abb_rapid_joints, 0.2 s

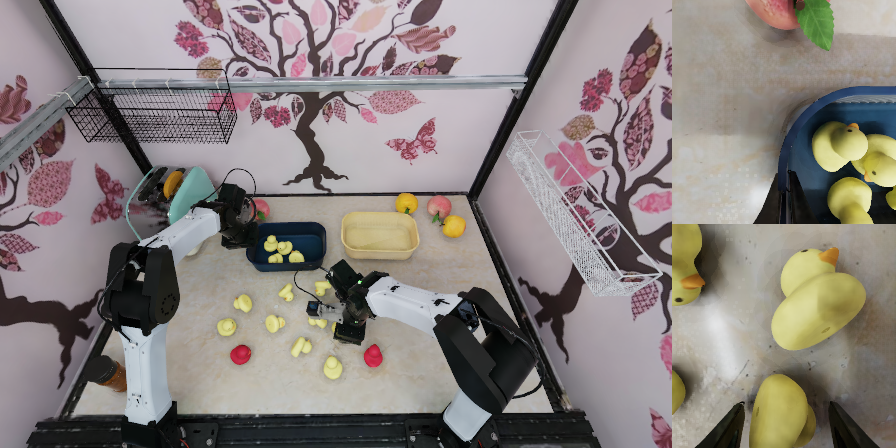R joints 39 99 57 -39 -8 -40, 237 -81 20, 4 20 -98, 98 -18 1, 63. L joints -11 127 102 -44 3 -12, 501 205 51, 34 -10 -93, 2 -99 12, 6. Camera -64 -53 796, 65 -1 -76, -2 -100 0
T_ROB_R: MoveAbsJ [39.2,98.9,57.4,-39.3,-7.9,-39.6], vmax, fine, tool0;
T_ROB_R: g_MoveTo 63.4;
T_ROB_L: MoveAbsJ [-10.6,127.1,102.0,-44.3,2.8,-12.3], vmax, fine, tool0;
T_ROB_L: g_MoveTo 5.7;

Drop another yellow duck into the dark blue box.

T_ROB_R: g_MoveTo 59.7;
T_ROB_L: g_MoveTo 0.1;
